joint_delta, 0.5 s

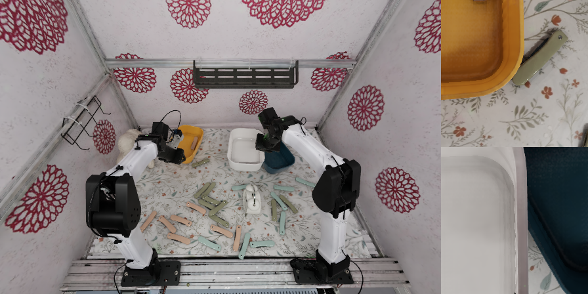R joints 22 121 115 -62 3 30, 462 -139 158, 36 6 -93, -15 -98 -12, 6. L joints -3 104 84 -45 15 12, 428 242 127, 37 -29 -88, -33 -93 16, 32. Camera -58 64 792, 64 -1 -77, -1 -100 1

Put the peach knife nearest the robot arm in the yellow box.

R319589655441323114494 L612199213422508726499
